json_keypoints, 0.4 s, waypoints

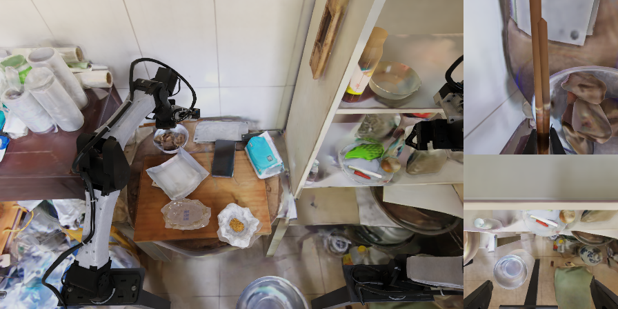R 277 -445 309, 45 0 -89, -1 -100 -1, 92. L 535 256 95, 34 2 -94, -94 -4 -34, 11. Camera -103 29 842, 55 1 -84, -1 -100 -2
{"right": {"points": [222.7, -445.1, 416.0, 277.9, -389.2, 309.5, 276.2, -501.0, 308.6]}, "left": {"points": [493.9, 253.6, 207.5, 520.6, 255.4, 89.5, 549.3, 256.6, 100.0]}}

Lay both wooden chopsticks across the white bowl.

{"right": {"points": [222.6, -445.1, 416.0, 278.0, -389.2, 309.6, 276.3, -500.9, 308.7]}, "left": {"points": [494.4, 247.8, 179.2, 518.8, 253.3, 61.1, 543.4, 254.3, 69.1]}}
